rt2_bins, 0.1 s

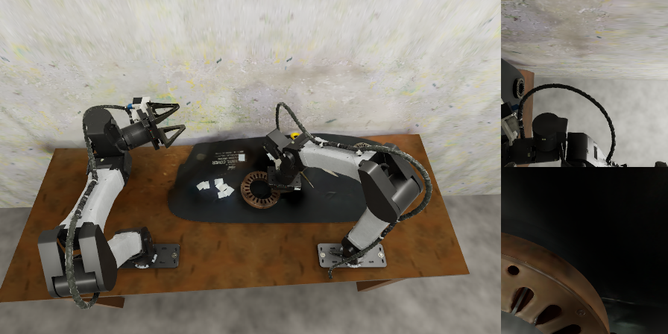R 203 -90 43, -4 18 -98, 0 -98 -18, 28. L 294 190 293, 50 -87 -1, 3 1 100, 79. Camera -195 11 894, 49 -2 -87, -1 -100 2

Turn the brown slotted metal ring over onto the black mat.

0 127 127 124 120 129 129 255 128 128 128 128 128 128 37
